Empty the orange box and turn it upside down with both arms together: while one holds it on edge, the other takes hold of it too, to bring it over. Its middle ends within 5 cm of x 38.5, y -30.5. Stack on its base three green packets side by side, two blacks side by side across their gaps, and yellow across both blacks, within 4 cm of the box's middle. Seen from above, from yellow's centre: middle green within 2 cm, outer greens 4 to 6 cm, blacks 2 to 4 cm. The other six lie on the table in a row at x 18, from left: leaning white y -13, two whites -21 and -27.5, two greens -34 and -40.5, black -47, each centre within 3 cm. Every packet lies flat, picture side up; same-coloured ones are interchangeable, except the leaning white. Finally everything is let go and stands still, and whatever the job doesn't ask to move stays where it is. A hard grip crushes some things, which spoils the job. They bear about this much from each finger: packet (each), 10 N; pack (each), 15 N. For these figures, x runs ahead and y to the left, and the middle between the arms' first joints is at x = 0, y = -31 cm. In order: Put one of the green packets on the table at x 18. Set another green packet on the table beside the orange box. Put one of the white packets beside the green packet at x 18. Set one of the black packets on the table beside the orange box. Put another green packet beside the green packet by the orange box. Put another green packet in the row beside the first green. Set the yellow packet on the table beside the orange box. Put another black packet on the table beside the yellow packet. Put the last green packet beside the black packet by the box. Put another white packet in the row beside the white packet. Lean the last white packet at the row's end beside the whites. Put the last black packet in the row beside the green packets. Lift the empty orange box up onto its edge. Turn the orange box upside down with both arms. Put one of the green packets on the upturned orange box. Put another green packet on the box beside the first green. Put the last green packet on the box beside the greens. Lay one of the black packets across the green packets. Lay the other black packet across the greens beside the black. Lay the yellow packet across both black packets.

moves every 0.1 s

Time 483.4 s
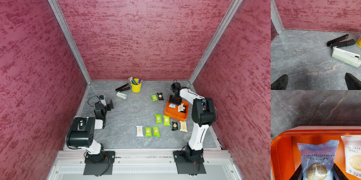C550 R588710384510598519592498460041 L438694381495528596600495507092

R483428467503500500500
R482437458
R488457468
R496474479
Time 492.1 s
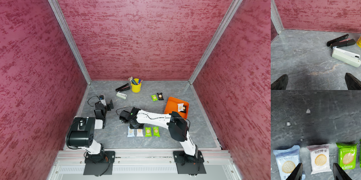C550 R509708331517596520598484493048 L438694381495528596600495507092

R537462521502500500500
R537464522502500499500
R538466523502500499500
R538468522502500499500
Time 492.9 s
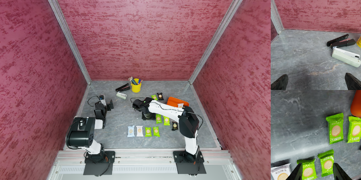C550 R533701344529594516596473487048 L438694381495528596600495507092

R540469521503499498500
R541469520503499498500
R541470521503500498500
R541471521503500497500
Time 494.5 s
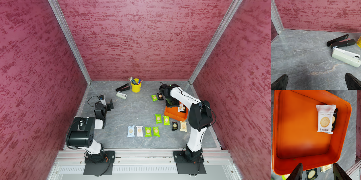C550 R584695367549587506586453479048 L438694381495528596600495507092

R535494529505499495500
R524492525506499497500
R517494522506498497500
R513496520507498498500
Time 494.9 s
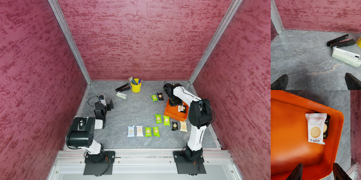C550 R593698371554584505583448479048 L438694381495528596600495507092

R512499519506499498500
R513500516505500498500
R512500513505500498500
R510498512505500498500
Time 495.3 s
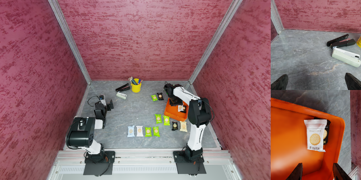C550 R596701374556583505582447479048 L438694381495528596600495507092

R508497511505500498500
R508496512505500499500
R509497511504500499500
R509496510504500499500
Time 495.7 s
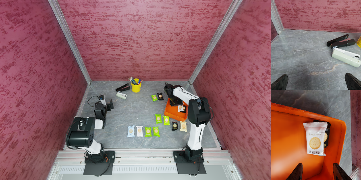C550 R598704375557582505581445478048 L438694381495528596600495507092

R507494509504500499500
R505492508504500499500
R504490507504499500500
R503490507504499500500
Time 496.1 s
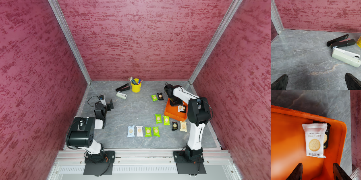C550 R598704375558582505580445478048 L438694381495528596600495507092

R503490507504499500500
R503489507504500500500
R503489506504500500500
R502490506504500500500
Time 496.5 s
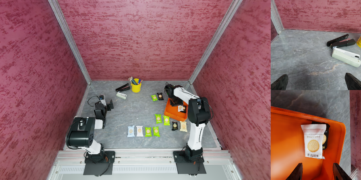C550 R599704376558581505580444478048 L438694381495528596600495507092

R500490506504500500500
R499490505504500501500
R499491504503500501500
R499492503
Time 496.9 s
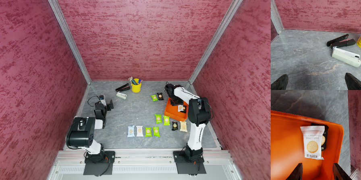C550 R600703377558581506580445478048 L438694381495528596600495507092

R499494502
R499497500
hold
hold
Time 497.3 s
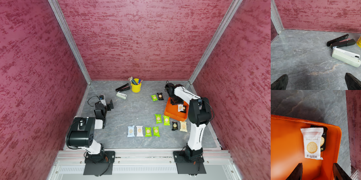C550 R599702377558581508580445477048 L438694381495528596600495507092

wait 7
R498507498
R497512496500499500500
R502521497
R507527499
R507522502
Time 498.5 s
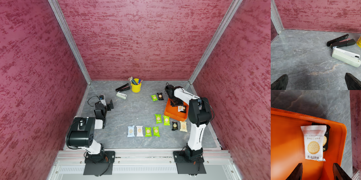C550 R600706376558581507580445477048 L438694381495528596600495507092

R508522504
R508523503
R507524501
R506522500
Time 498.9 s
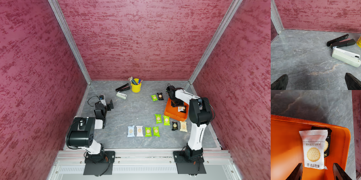C550 R602709377557581509581446476048 L438694381495528596600495507092

R505521500
R505522498
R505523497497500499500
R506524495496500499500
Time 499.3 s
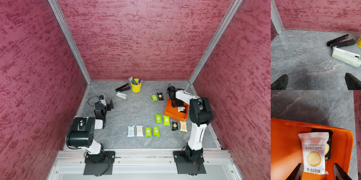C550 R604711377557581511581447475048 L438694381495528596600495507092

R506523496496500499500
R506523495496500499500
R504522495496500499500
R503520495495500499500
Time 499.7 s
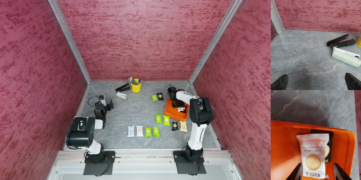C550 R605712377557581511581447474048 L438694381495528596600495507092

R502518496495500499500
R502518496495500499500
R501517496495500499500
R501517496496500499500
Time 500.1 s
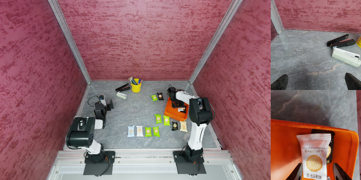C550 R605714377557581509581446475048 L438694381495528596600495507092

R501514496497500500500
R501508498
R501503498
R500502499
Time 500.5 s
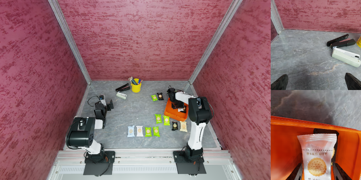C550 R605717377558581508580446476048 L438694381495528596600495507092

R500502499
hold
R500501499499500500489
R500501499499500500489
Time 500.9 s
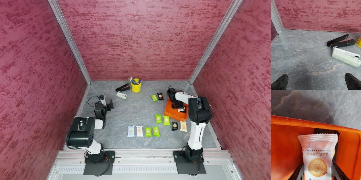C550 R606717376558581508580446476041 L438694381495528596600495507092

R500500499499500500494
hold
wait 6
R498491500
R496483499500499500500
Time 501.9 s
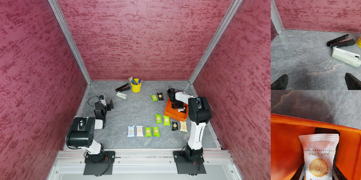C550 R606717376558581507580445477039 L438694381495528596600495507092

R495466497
R494451496
R490440487504499501500
R487435479505499501500
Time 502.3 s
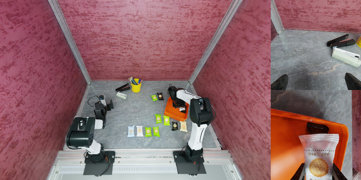C550 R605707374558581506580445478039 L438694381495528596600495507092

R482439469504500500500
R480446463
R486464471
R494477482
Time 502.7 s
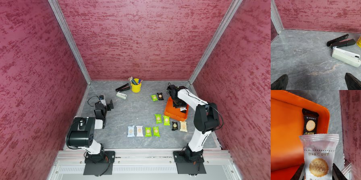C550 R600694365558581507581444480039 L438694381495528596600495507092

R499487491503502500500
R499490496503502501500
R499490498504501501500
R499490498504501501500
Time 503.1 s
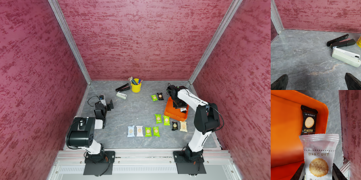C550 R600693364558581506580444479039 L438694381495528596600495507092

R498491499504501501500
R499493499503501501500
R500498499
hold
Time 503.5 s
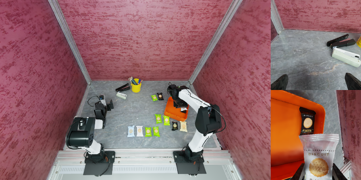C550 R600691364557581508581446477039 L438694381495528596600495507092

hold
hold
R485501496500499502500
R471501491501498504500
R460501487501497506500
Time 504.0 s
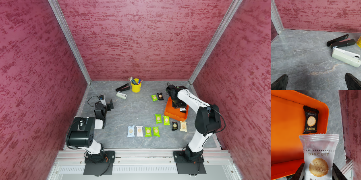C550 R595691363556583510582448477039 L438694381495528596600495507092

R455500485501497508500
R457501483500499508500
R459502482500500508500
R458502483500500508500
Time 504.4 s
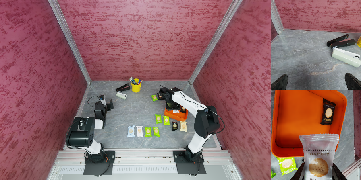C550 R580691358549586513587454481039 L438694381495528596600495507092

R457500484501499509500
R457499485501499509500
R456498486501500509500
R455498487502500509500
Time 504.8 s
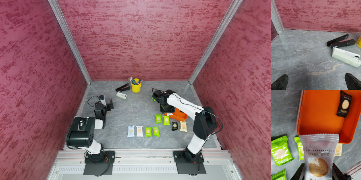C550 R567692353541590515591461483039 L438694381495528596600495507092

R455499488502500509500
R456502487501499509500
R455504487500499508500
R455506489500499508500
